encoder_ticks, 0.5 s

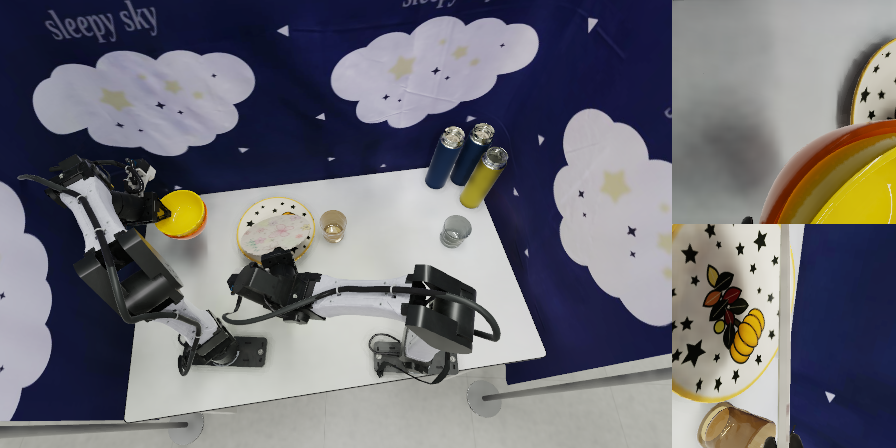R joints 77 89 56 -18 49 -50, 204 102 156, 82 25 -52, 49 19 85, 4. L joints 42 96 85 -74 27 38, 287 390 173, 37 -27 -89, 0 -96 29, 15. Camera -135 -46 937, 47 2 -88, 4 -100 0
2929,3063,2681,1843,2600,1483,4,2528,3136,3010,1209,2356,2479,15

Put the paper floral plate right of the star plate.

2924,3049,2692,1840,2596,1479,0,2528,3136,3010,1209,2356,2479,11
